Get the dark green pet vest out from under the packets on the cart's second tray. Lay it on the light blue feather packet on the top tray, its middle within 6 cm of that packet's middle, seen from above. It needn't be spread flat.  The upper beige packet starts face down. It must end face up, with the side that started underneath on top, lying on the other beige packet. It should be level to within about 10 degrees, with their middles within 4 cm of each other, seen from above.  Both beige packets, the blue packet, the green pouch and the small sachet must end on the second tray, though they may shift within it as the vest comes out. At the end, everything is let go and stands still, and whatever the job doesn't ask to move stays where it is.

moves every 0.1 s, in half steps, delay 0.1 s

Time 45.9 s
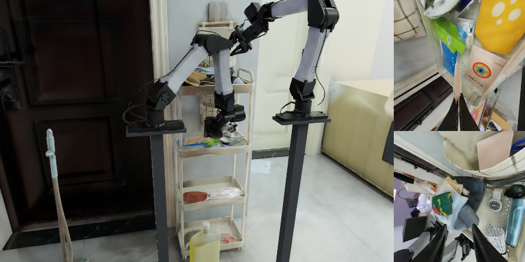C520 R536527588426563522566564538046 L510622564458570558518569430004

R508402510549492500500 L498500498
R506406510547492500500
R507408508547492500500
R502412509544492504500
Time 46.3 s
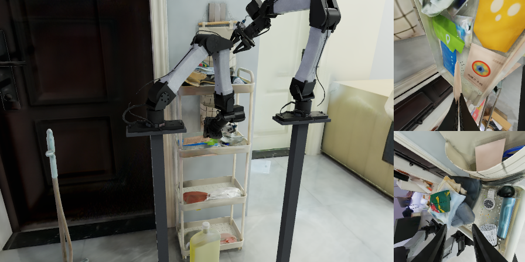C520 R539524588430567525570557543046 L509622563458570558517569429004

R496412509543492507500 L503498503
R491414512541492509500 L503500503
R489414514541492511500 L503500503
R488414516540492513500 L503500503
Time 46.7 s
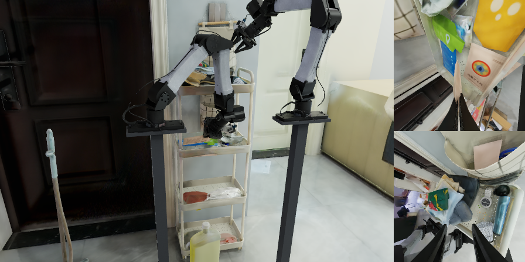C520 R540524587431568526571555544046 L509622563458570558517569429004

R488412516540492513500 L504500501
R488420516536492512500 L504500501
R489442514527494510500 L504500501
R491474512515498505500 L503500503
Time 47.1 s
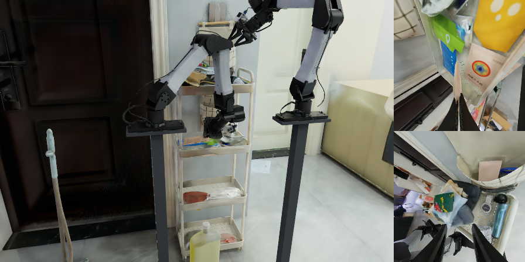C520 R539515588428562532568551553046 L509622563458570558517569429004

R494496509
R497504505
R498508502
R500510502
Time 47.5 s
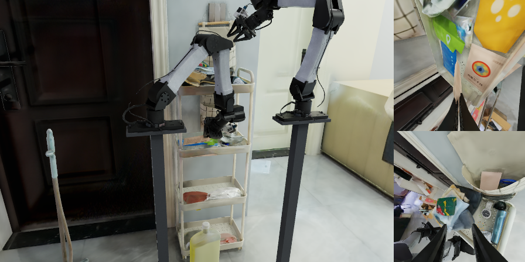C520 R538512589427558535566549556046 L510622564458570558518569430004

R500510500
R500510500
R500510500
R500510500
R500510500
R500510500
R500508498
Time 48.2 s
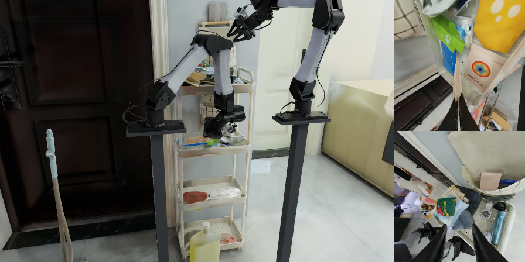C520 R538513589427558535566549556046 L510622564458570558518569430004

R500506498
hold
hold
hold
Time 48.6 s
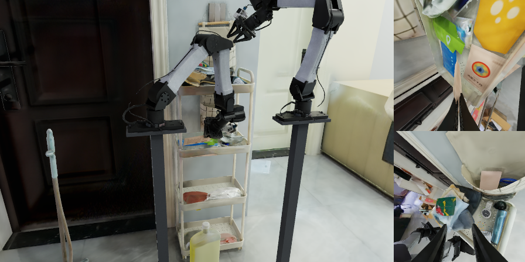C520 R538513589427559535567550556046 L510622564458570558518569430004

hold
L498510500501504504500
L498520500504508509500
L496528499508512512500
L490536498508514518500
L488526499506512518500
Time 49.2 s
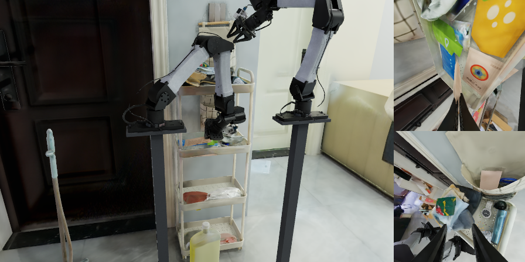C520 R538513589427559535567550556046 L511626563460569560515570430004

L487520503509510516500
L490514506509510514500
L490514506509510514500
L489516504507508514500
